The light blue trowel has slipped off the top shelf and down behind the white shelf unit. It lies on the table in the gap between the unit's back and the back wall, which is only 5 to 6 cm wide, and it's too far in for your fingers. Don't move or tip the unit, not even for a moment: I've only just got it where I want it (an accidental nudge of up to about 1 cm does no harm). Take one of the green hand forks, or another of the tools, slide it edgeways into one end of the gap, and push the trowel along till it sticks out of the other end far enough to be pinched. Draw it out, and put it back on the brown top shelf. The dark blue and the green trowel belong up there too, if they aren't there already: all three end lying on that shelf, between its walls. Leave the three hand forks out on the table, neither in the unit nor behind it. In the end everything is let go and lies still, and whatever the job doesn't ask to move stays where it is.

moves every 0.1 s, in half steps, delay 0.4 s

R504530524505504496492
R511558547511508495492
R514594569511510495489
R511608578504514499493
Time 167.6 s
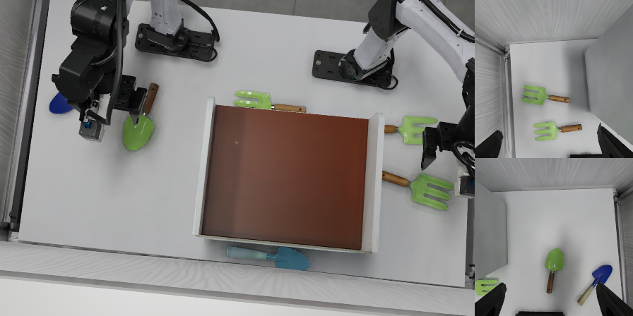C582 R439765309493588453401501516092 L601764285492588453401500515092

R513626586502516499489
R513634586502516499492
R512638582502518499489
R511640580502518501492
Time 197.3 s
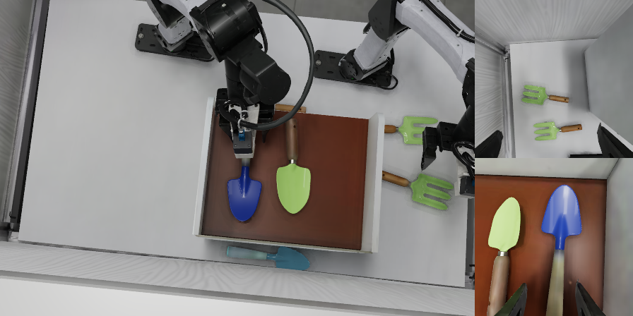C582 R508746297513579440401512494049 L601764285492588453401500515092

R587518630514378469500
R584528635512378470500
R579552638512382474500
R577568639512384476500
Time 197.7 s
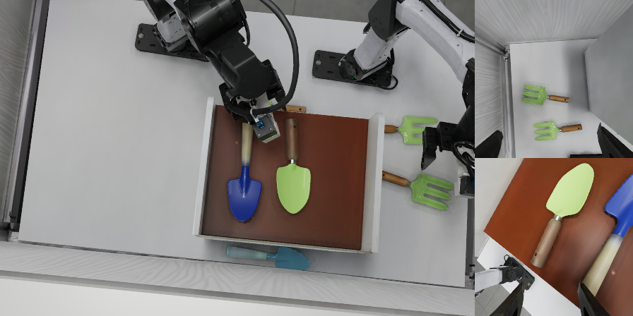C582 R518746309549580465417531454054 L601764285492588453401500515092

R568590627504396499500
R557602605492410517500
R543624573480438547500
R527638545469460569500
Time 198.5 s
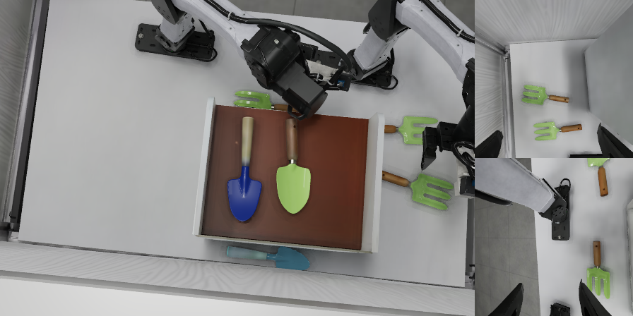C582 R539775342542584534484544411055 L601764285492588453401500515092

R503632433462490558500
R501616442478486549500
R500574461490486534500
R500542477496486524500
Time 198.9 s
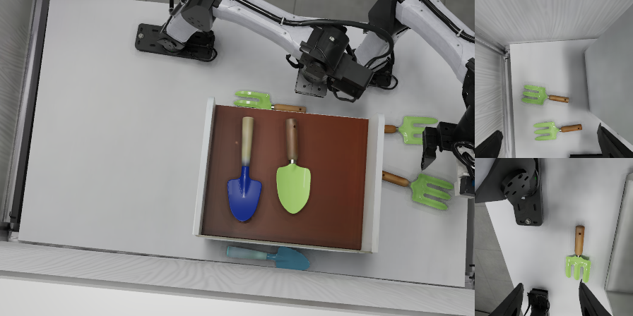C582 R542800342502599513480513403055 L601764285492588453401500515092

R501510489497488513500
R508496492497490503500
R509490495498492499500
R510488497498492499500
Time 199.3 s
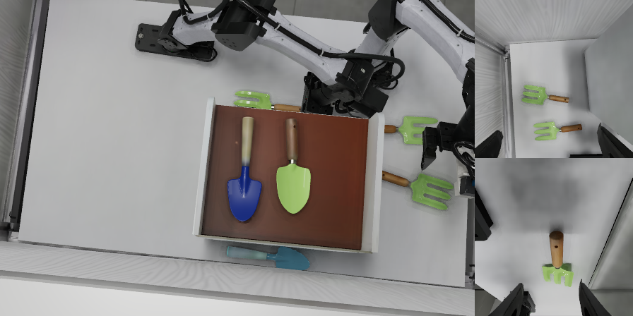C582 R541822335473596505482500402055 L601764285492588453401500515092

R510490499499492498500
R508490500499492498500
R506494500500494500500
R502496501
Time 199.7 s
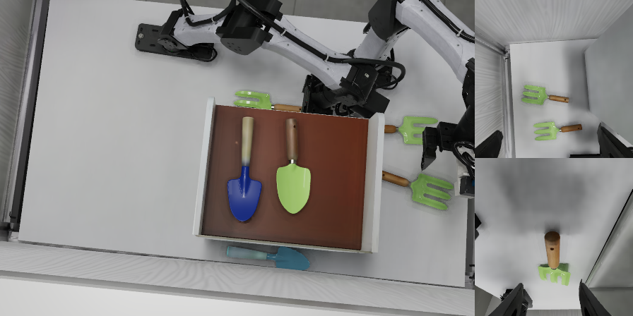C582 R540823334469595504483499401055 L601764285492588453401500515092

R504500501
R503500503
R501500504
hold
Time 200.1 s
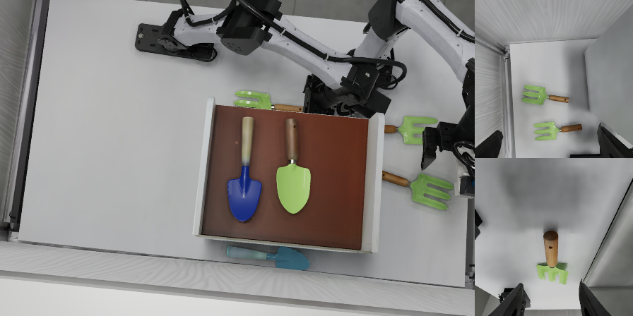C582 R541822333469595503485498401055 L601764285492588453401500515092

hold
hold
hold
hold
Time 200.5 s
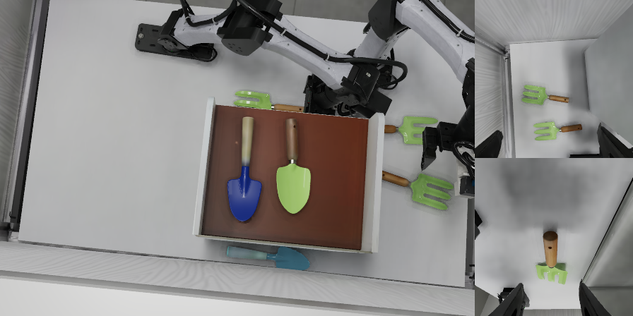C582 R541822333469595503486498401055 L601764285492588453401500515092

hold
R495524504501500504500
R488548508505500509500
R486574510506498515500
R484590511507498517500
R495586504505498509500
R503572497501500502500
R503544497
R494524502
R490514503
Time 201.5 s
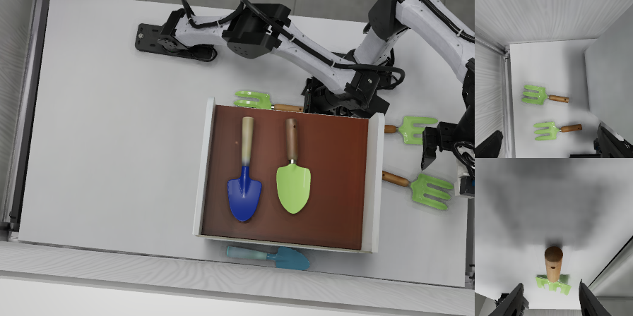C582 R541832334464593504487500401055 L601764285492588453401500515092

R490512503
R490512503
R490512503
R492510502
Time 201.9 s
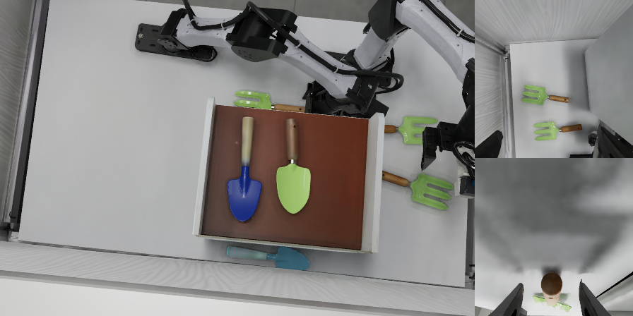C582 R542838334465594504487500401055 L601764285492588453401500515092

R496506501
R498504499
hold
hold
hold
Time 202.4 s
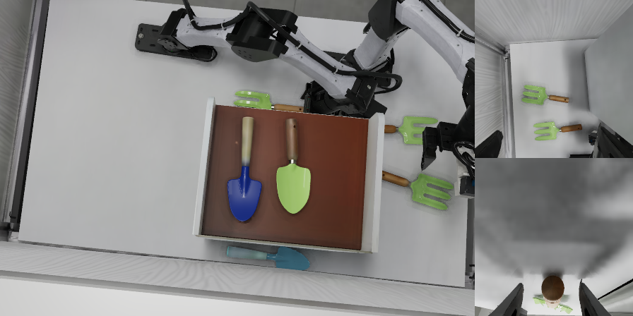C582 R541839334464593504488500401055 L601764285492588453401500515092

hold
R500504500500500500484
R500506500500500500484
R498504501501500502460
R498502501501500502460
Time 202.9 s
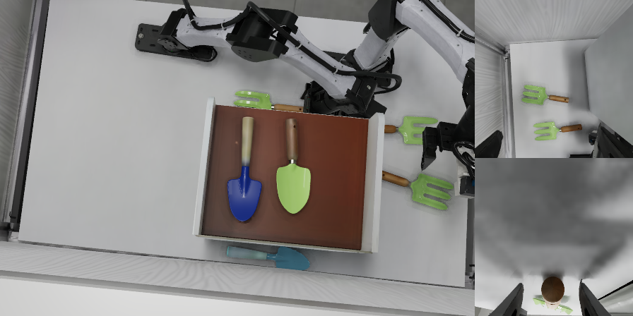C582 R541839334464593504488500401055 L601764285492588453401500515092

R500500500500500500477
R502500499500500500479
R500500500500500500479
R502500499500500500479
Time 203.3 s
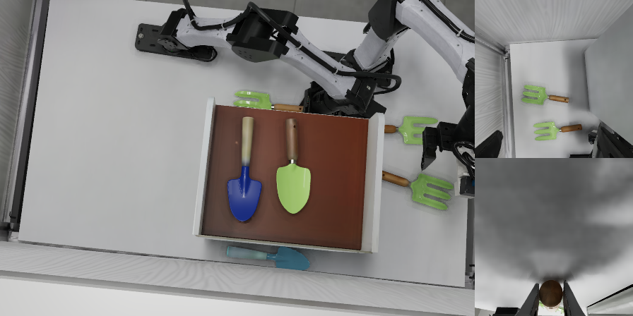C582 R541840334464593504488500401022 L601764285492588453401500515092

R509470495498500494490
R518440491497500488490
R488400501492504494490
R457370510487508497490
R420358511469514486490
R401362508450518470490
R386380506441524458490
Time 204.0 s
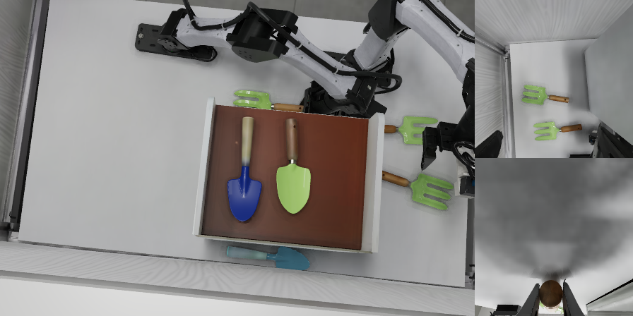C582 R541838334463593505488500401021 L601764285492588453401500515092

R377396504437530453490
R373410499436536449490
R372414493437542445490
R375418484438550438490
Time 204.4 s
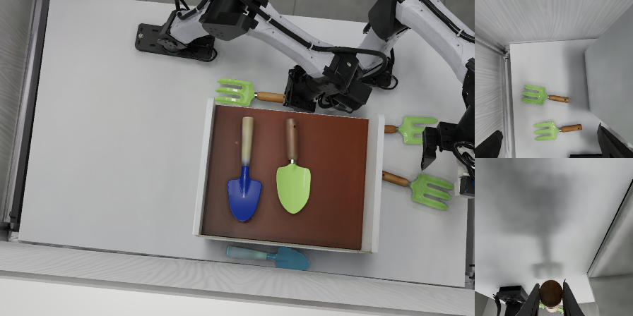C582 R528821337469595494482488402021 L601764285492588453401500515092

R378420477436554432490
R380430470440562431490
R381438468442566433490
R385450465450572437490
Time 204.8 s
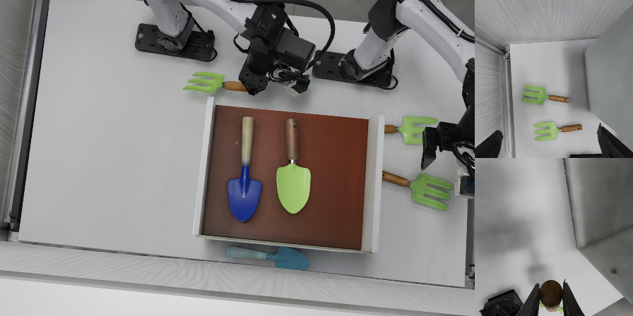C582 R510809339490595469465468412021 L601764285492588453401500515092

R387458466457576439490
R400468461467580441490
R415476455475582438490
R424486440481584439490
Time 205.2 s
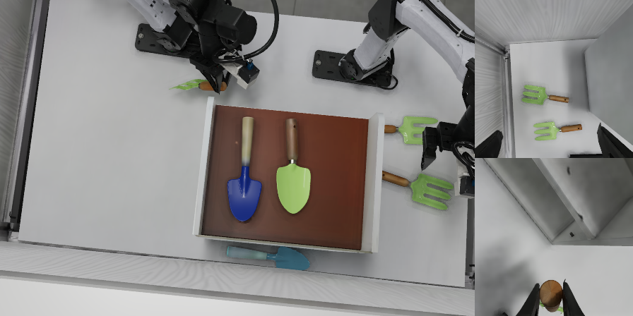C582 R490798335513577437427465442021 L601764285492588453401500515092

R428494433485584438490
R424504419488580433490
R421512407489578430490
R418520396483568424490
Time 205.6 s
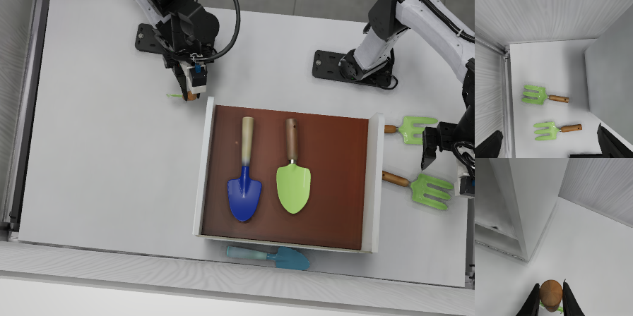C582 R475792327502560420402484486021 L601764285492588453401500515092

R422524389479560421490
R425534386474546418490
R433540383471536415490
R441546381468522413490
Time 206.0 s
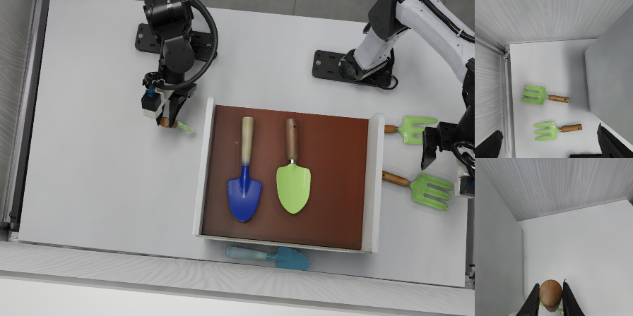C582 R460792310480554418407517533021 L601764285492588453401500515092

R449548375464512412490
R463556378462498415490
R473556379462488415490
R485554382461476419490
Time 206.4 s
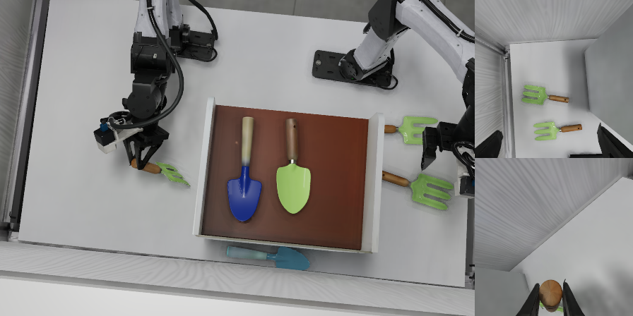C582 R443799287475551418434554553021 L601764285492588453401500515092

R496556385463466423490
R508552407468462434490
R516546423475460445490
R518518445475464463490
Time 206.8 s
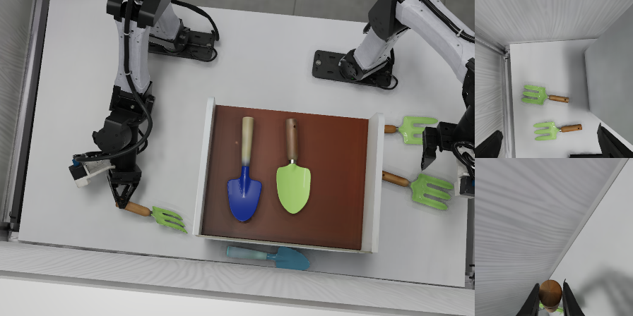C582 R434811269487543411461581544021 L601764285492588453401500515092

R513494457475470476490
R508478475482480486490
R500472485488488493490
R495466491489492497490
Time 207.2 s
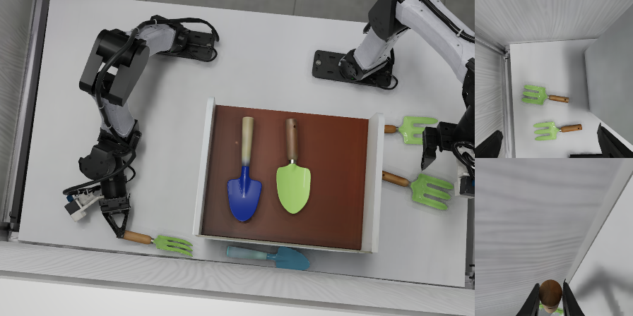C582 R432826251513524404489597523021 L601764285492588453401500515092

R491464490489496499490
R489468491491496498490
R487470491492498500490
R490474492494498500490
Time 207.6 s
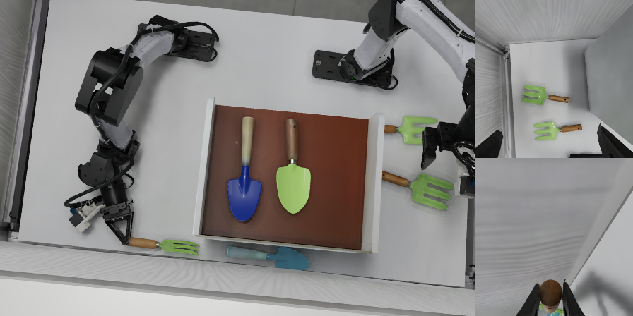C582 R434828248523517404495599516021 L601764285492588453401500515092

R495482497
R499486498
R499488498
R498488499
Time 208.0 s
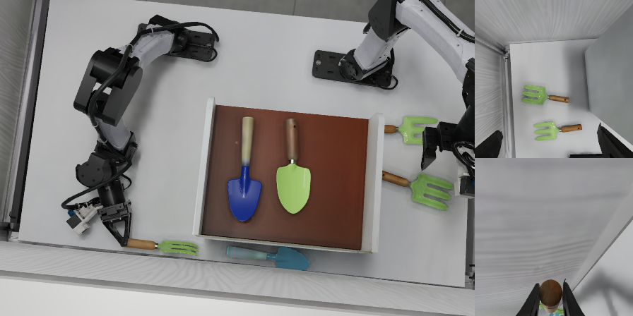C582 R433826248525515404495599514021 L601764285492588453401500515092

R498490499
R498490499
R499490498
R499490498
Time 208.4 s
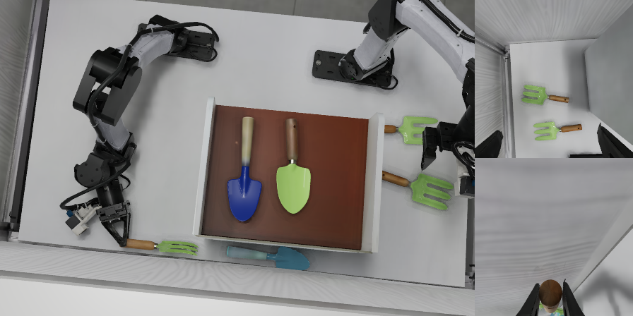C582 R433826247525514404496599513021 L601764285492588453401500515092

R499492498
R499492498
R500492500
R500494500
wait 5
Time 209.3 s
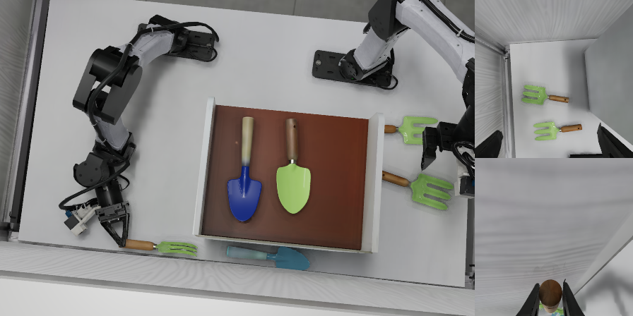C582 R433824247525513404495599512021 L601764285492588453401500515092

R520520497504502499490 L486524495504490514488
R540536493508504498490 L470546489506482529488
R556536493506504498490 L458582466504464546481
R573536493 L448596446499452558487
R568540500506502498490 L440612438500442570482
R557538503505504496490 L437622436505438579487
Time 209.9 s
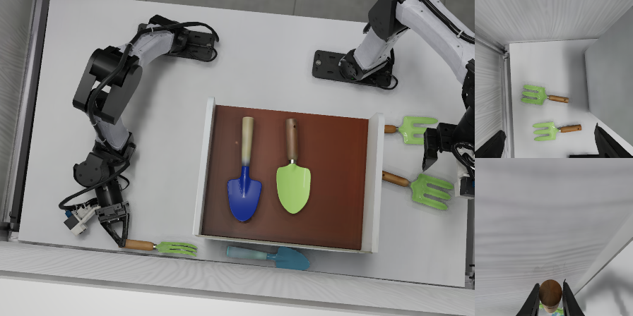C582 R433824247525513404495599512021 L601766285491588454401497513083

R543538505507504496490 L433624437506438583481
R537540507509504495490 L431624438509438587487
R525542508510504497490 L430628442513442588482
R515540508510504497490 L432632448516446589487
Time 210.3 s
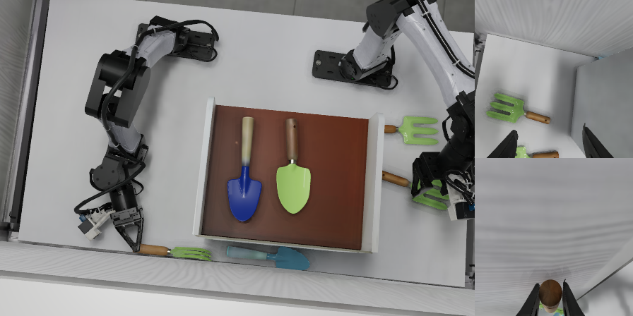C582 R442823244525510404493599509021 L596784274481583448404473492059

R509540510510504497490 L437624457519452584494
R509540510510504497490 L440618462520458580500
R509540510510504497490 L449600472519464569500
R508538508508504498490 L455588481518470559500
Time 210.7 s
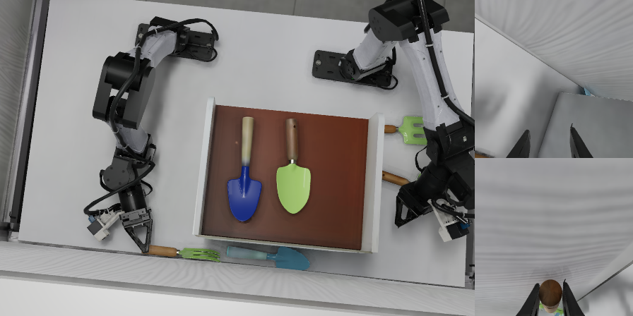C582 R447822244525509404494599508021 L589803260469571437426440469034

R508534506508502498490 L468558482512478544500
R505530505506502498490 L478534479503484532500
R504520505 L485520490501492520500
R503510503 L484518502506496515500
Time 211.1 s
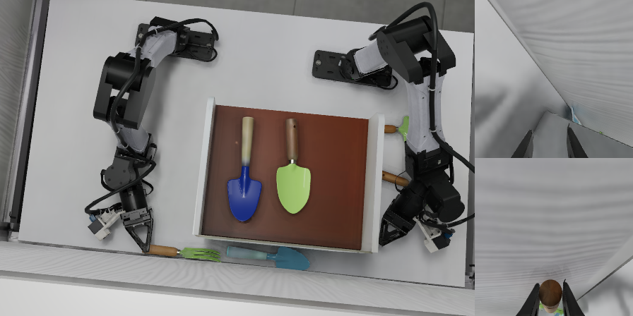C582 R447823244524510403494599509021 L583820251461560430457421457031

R504502501 L484518509508500508500
R504498501 L485514506506502507500
R504500501 L487514506505502505500
L488514508
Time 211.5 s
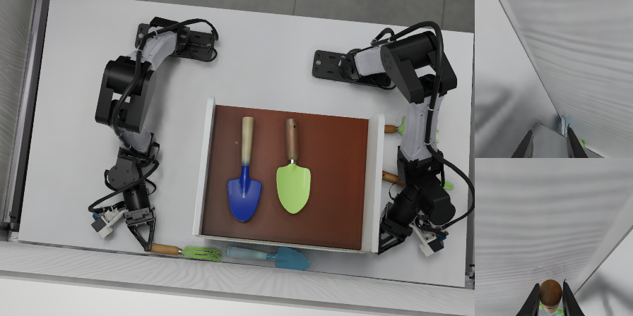C582 R447827245522513403495599512021 L582824246460553425472415455031

L489512507
L493510506
L497506503
L499504502
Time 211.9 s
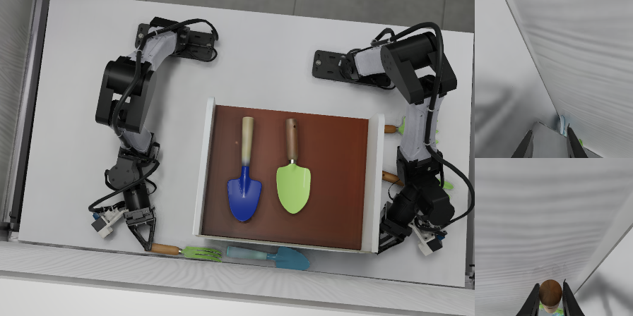C582 R448827245522513403495599512021 L581824247459553426474415453031

hold
hold
hold
R506500500
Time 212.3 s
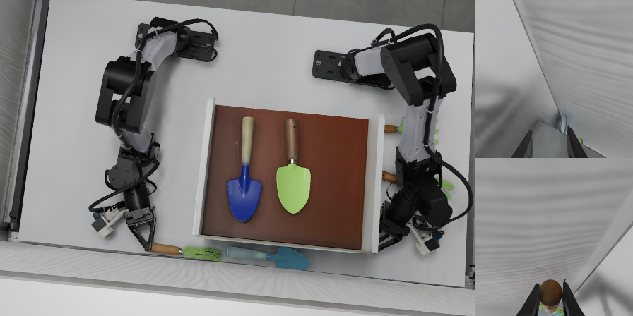C582 R448827245522513403495599512021 L580825247458554427475416452031

R515504500502498499490
R521504501
R520502499
R524500498
R528500497
R532498495
R534496495
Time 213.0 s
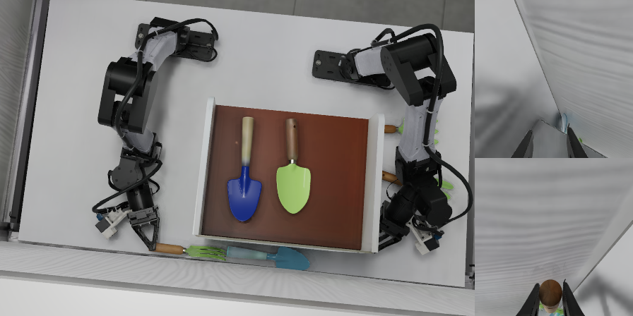C582 R451828245524513404495599512021 L580826247458554427475416452031

R532494495500506500490
R529494494498506501490
R529492494498508499490
R529490492498508499490
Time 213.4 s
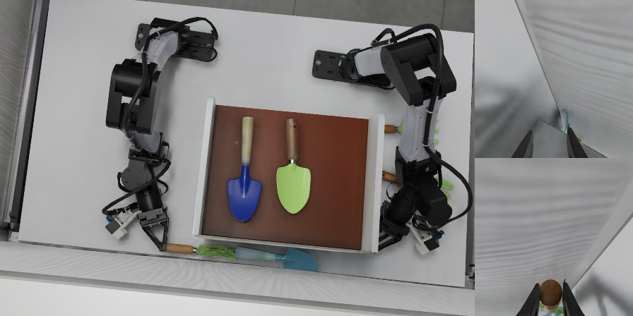C582 R457828245526514404495599513021 L580826247458554427475416452031

R529494494500508500490
R527494493500506500490
R525494493498508501490
R527492493498508499490
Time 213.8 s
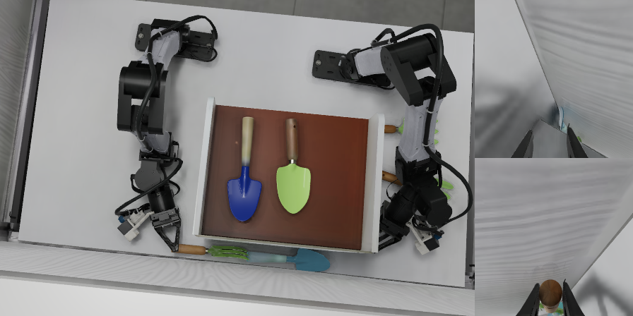C582 R464828244526513404495599512021 L580826247458554427475416452031

R526494491499508498490
R525496491500508500490
R510496491500508500490
R497494490500508500490
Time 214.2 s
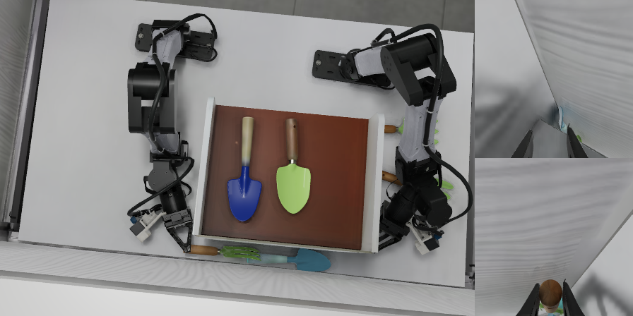C582 R471828244526513404494599512021 L580826247458554427475416452031

R491494490498506501490
R492494492
R494494491
R494494491
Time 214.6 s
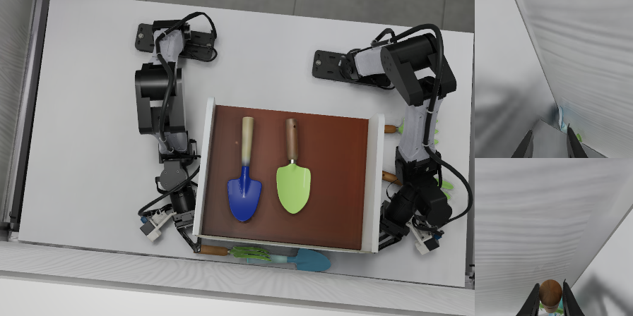C582 R476828244526513404495599512021 L580826247458554427475416452031

R494494491
R496494493
R496494493
R498496494
R499498496
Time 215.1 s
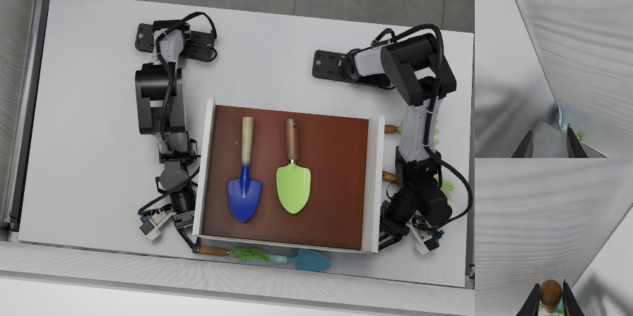C582 R476828244524513404495599512021 L580826247458554427475416452031

R497496497
R497496497
R498496499
R498496499
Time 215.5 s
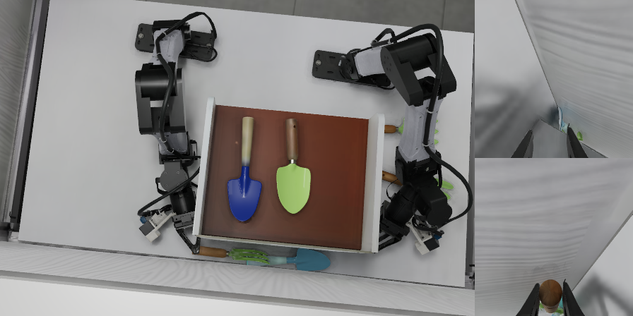C582 R476828243523513404495599512021 L580826247458554427475416452031

R498496499
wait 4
R480498501
R460500507502500499490
R446496508
R430494511498500501490
R431500514497498505490
R437510519498498507490
R445508517491496511490
R452510513485496514490
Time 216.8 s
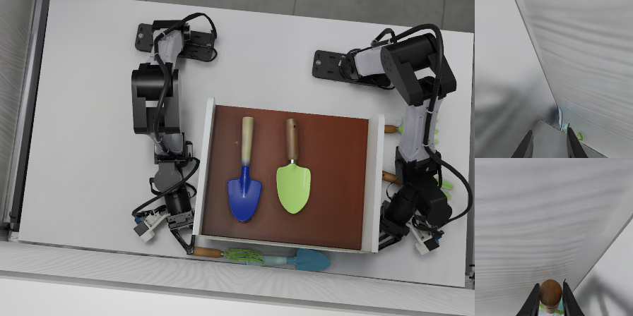C582 R471828243523513404496599512021 L580826247458554427475416452031

R463504510485494512490
R471490506484492511490
R483486505488492509490
R491496506493492506490
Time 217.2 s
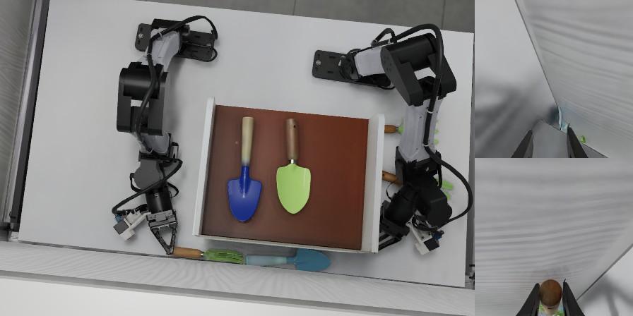C582 R459825243521507402494600506021 L580826247458554427475416452031

R505508505499494504490
R516510504
R527510501
R535512499
